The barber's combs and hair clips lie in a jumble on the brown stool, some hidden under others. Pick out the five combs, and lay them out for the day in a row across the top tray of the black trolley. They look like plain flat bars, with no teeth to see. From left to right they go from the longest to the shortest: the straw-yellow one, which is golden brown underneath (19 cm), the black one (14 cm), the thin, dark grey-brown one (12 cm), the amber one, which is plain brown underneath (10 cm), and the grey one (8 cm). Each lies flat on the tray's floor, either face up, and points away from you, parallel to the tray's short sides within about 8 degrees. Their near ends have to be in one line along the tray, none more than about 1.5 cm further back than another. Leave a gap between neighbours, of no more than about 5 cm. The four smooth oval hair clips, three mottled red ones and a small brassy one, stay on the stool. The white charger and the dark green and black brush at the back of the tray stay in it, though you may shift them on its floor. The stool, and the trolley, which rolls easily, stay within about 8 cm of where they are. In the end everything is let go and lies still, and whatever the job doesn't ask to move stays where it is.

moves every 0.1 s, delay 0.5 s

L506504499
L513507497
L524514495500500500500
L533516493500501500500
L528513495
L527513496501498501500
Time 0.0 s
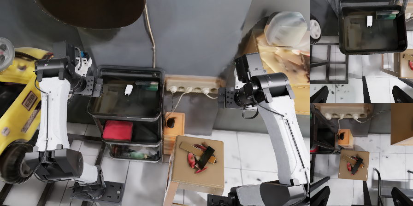C553 R560653368503587549599502489095 L431658385505589545599501487095

L528515497501498502500
L534518496500500502500
L523513498
L521513498500498502500
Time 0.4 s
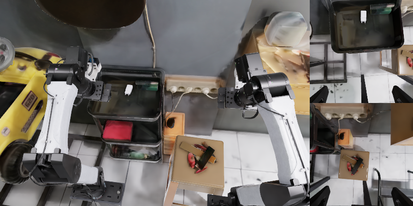C553 R560653368503587549599502489095 L439663383507590542598501482095

L525515498500498503500
L533520495498501503500
L524517497
L522519499498498503500
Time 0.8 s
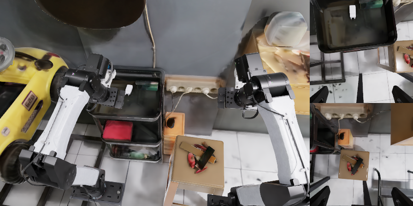C553 R560653368503587549599502489095 L450669380507591540597502477095

L525520498499499503500
L534524496498501504500
L524519497498500503500
L523519499498499503495
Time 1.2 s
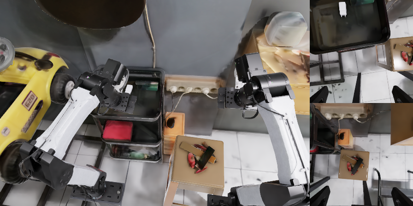C553 R560653368503587549599502489095 L460674378507592538596504474095

L525520498498500503495
L532525495498502504500
L525522496498501503500
L523521496498500503493
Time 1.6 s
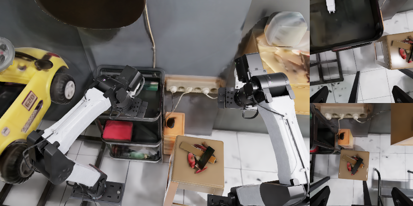C553 R560653368503587549599502489095 L469680376506594535595506470095

L525521497498501503493
L532525495498502504500
L525520496498502504500
L525519497499501503492
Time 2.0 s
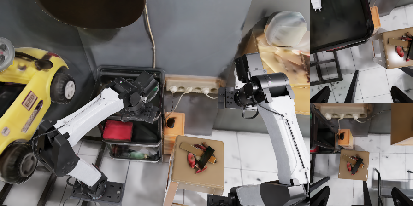C553 R560653368503587549599502489095 L479686375505595532594507466090

L527517498499501502492
L534521497499503503500
L528516498
L528516498500502502493
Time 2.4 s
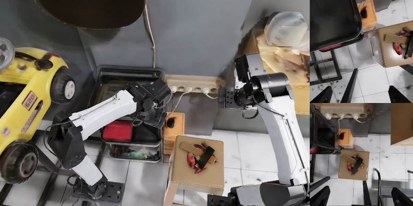C553 R560653368503587549599502489095 L488694373503596527592508462084

L529516498499502502493
L535520497499503502500
L527518497499502502500
L525520495498502503493
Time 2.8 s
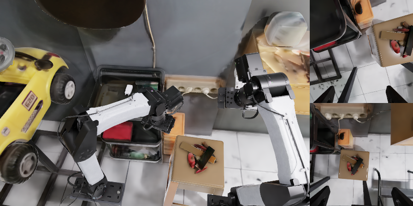C553 R560653368503587549599502489095 L496701371500597524590510458076

L528520495498502502493
L535524495497503503500
L526520494497503503500
L525521492497503503493
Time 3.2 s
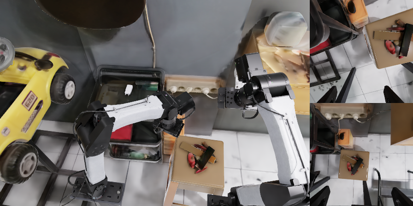C553 R560653368503587549599502489095 L506708370499598522588511454070

L526522492496503503493
L532526491496504503500
L523523491496503504500
L520525489495503504500
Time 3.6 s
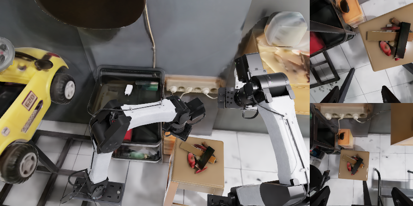C553 R560653368503587549599502489095 L515715369498598520586512451063

L523525490495503504500
L529528490495504504500
L520525489495503505500
L516527486495503506500
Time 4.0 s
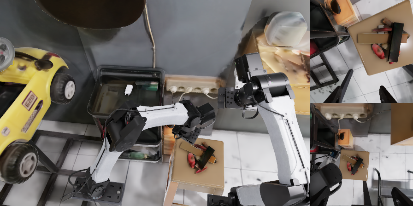C553 R560653368503587549599502489095 L524722368497598518584512447057

L517528487496503506500
L522530488496503506500
L515527488496502506500
L509525487496501507500
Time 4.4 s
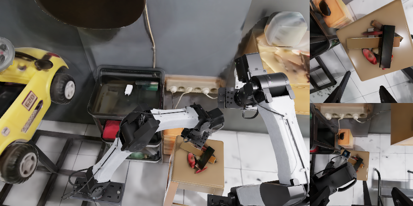C553 R560653368503587549599502489095 L534729367498599516582511443057

L505520489497500506500
L506518490497500505500
L504518490497500505500
L501518490497500506500
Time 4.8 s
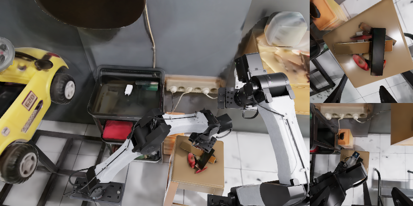C553 R560653368503587549599502489095 L543737366498599514579511440057

L498515491497499506500
L496513491498499506500
L496512491498499505500
L497513491498500505500
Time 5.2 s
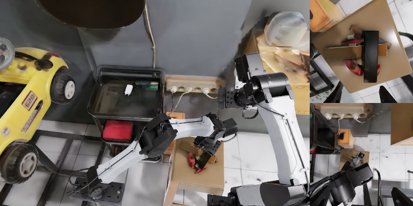C553 R560653368503587549599502489095 L548742364497599513578511439057

L498514491498500505500
L498514491498500505500
L495512491498499506500
L493510492498499506500
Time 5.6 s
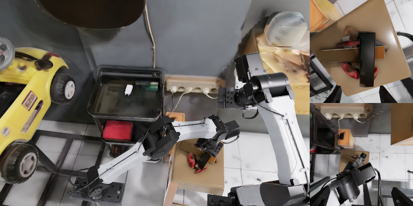C553 R560653368503587549599502489095 L550745364496599513579511439057

L492508493498499505500
L491507493498500505500
L490508493498500505500
L490508493498500505500
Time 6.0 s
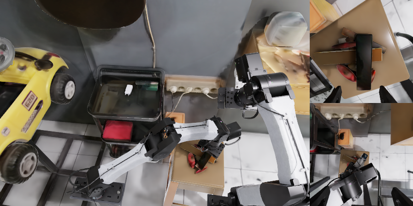C553 R560653368503587549599502489095 L552747363497599513578510439057

L491507494498500505500
L492507494498500505500
L494506496499500504500
L498502498
L502497501
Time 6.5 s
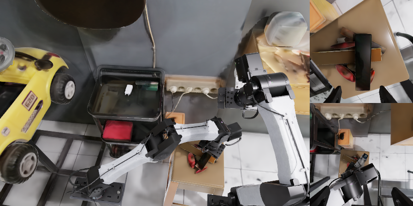C553 R560653368503587549599502489095 L552747363496599513579511439057

L504495502
L504495502
L504496502
L504496502
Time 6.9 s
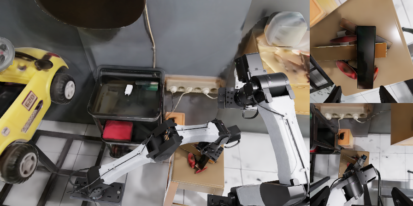C553 R560653368503587549599502489095 L549750361490599510578514439057

L503497502
hold
hold
hold
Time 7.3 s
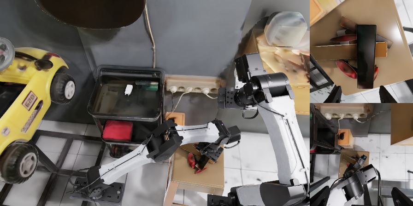C553 R560653368503587549599502489095 L549750361490599510578514439057

L502504503500500499500
L505509505501500499500
L509520508503501497500
L512532512505501496500
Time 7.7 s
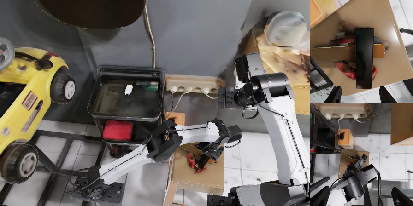C553 R560653368503587549599502489095 L551749361492599511578513439057

L508540511505501497500
L502543510504501498500
L498539507
L498533507
L501524507
L500520506
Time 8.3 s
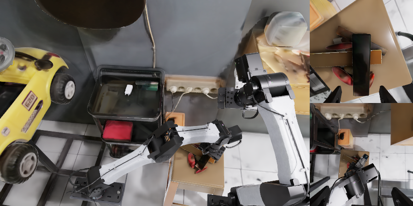C553 R560653368503587549599502489095 L554752363495599513579512439057

L498515505
L496513505
L495511504
L494512503
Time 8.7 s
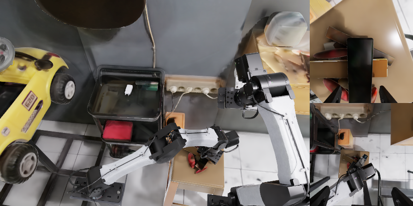C553 R560653368503587549599502489095 L554762363496599515579512439057

L494511503
L494511504
L495509503
L496507501
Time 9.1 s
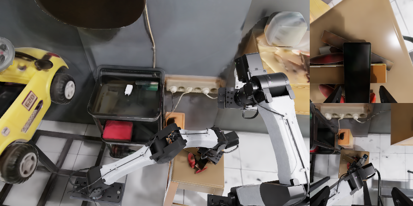C553 R560653368503587549599502489095 L555763364498599515579511439057

L498504501500501501460
L500500502500500500460
L500499502500500500476
L501499502500500500486
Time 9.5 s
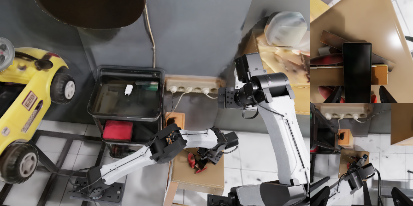C553 R560653368503587549599502489095 L554765364497599516578512439057

L501499502500500500486
L501498501500500499486
L501496501
L500493500
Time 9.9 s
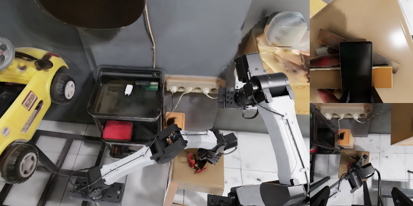C553 R560653368503587549599502489095 L553766364496599516577513438029

L500487500
L500480500
L499469500
L498459500
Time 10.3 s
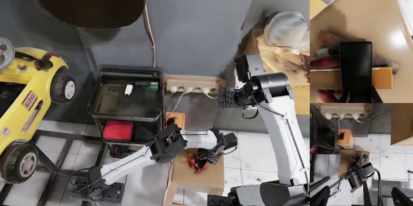C553 R560653368503587549599502489095 L553766364496599516577513438029

L495445501
L496433502
L496428502
L495429502501500497490
L493443500
L492457498
L492471497
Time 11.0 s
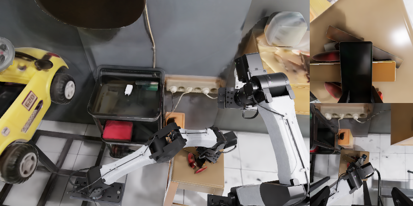C553 R560653368503587549599502489095 L551762364494599515577514438029

L494479497
L497480498
L500478499
L500478499
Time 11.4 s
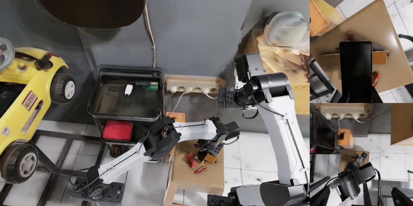C553 R560653368503587549599502489095 L551746366497599516578513438029

L501478499
L501479499
L503484500
L501493499
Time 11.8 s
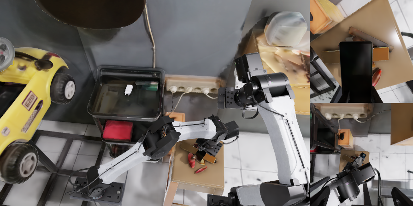C553 R560653368503587549599502489095 L549745365494599515577514438029

hold
L499505499
L499504499
L500504499
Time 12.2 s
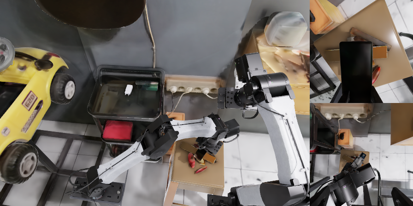C553 R560653368503587549599502489095 L549741365496599516577513438029

L500504499
L500503499
L500503499
L500503499
L500503499
L500503500
L500503500
L500503500
L500503499
L500503500
L500503500
L500503500
L494497503
L488492507
L474480514500498500490
L465462523501496497490
L462441532503493492490
L464430536505491488490
L469438533505492488490
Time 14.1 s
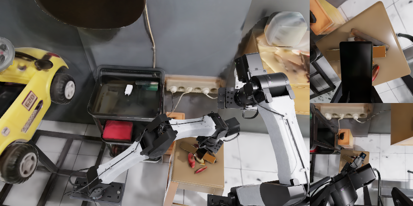C553 R560653368503587549599502489095 L548740365496599516577513438029

L471453526504493490490
L472466520503494493490
L480477512502496495490
L480475514502496494490
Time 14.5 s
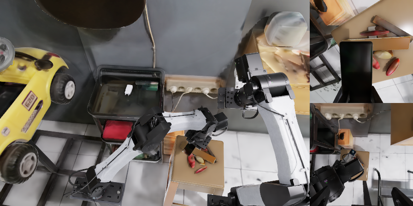C553 R560653368503587549599502489095 L533735370490599513580516442029

L477472517503496493490
L470468520503495493490
L478471518504496493490
L478473518504496493490
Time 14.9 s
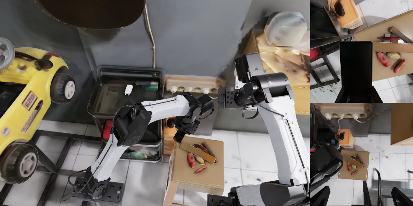C553 R560653368503587549599502489095 L522723379494599516586513450029

L476476517504496493490
L469477519503495494490
L477477516503496494490
L477477519504496493490
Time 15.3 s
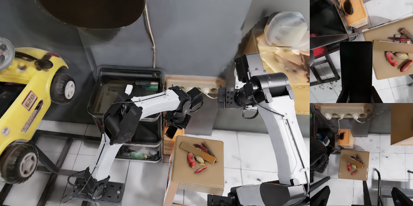C553 R560653368503587549599502489095 L512718384495599516589512456029

L475479518504496493490
L469480519504496493490
L477481516504497494490
L476482519505496494490
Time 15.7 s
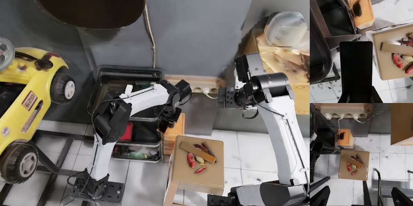C553 R560653368503587549599502489095 L503714389496599517592510462029

L475484519505496494490
L470485521505496493490
L476484518505497494490
L475484520506497493490
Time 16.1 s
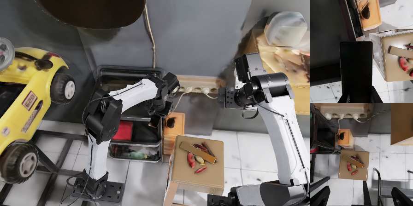C553 R560653368503587549599502489095 L493712394497598517594508468029

L475485520506497493490
L471486522506496493490
L477486519505497494490
L476486520506497494490
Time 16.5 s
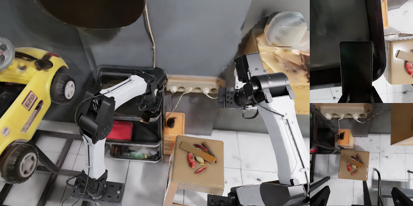C553 R560653368503587549599502489095 L482711400498598518596507474029

L475486521506497494490
L471486524507496494490
L477486521507497495490
L477488523507498495490
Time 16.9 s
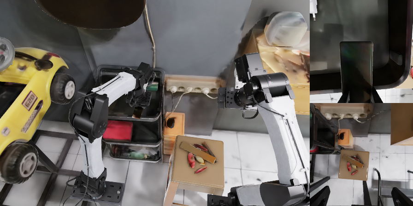C553 R560653368503587549599502489095 L472710405499598519598505481029

L476491524506499496490
L471493528506499495490
L478494526506500496490
L479504526506501497490
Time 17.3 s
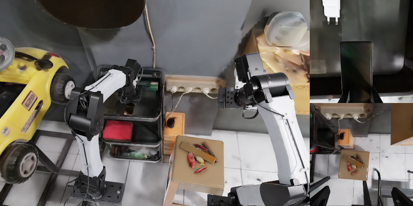C553 R560653368503587549599502489095 L462710410500598519599502487029

L482512525505503497490
L480517526505503497490
L484524524505503497490
L488524520506502498490
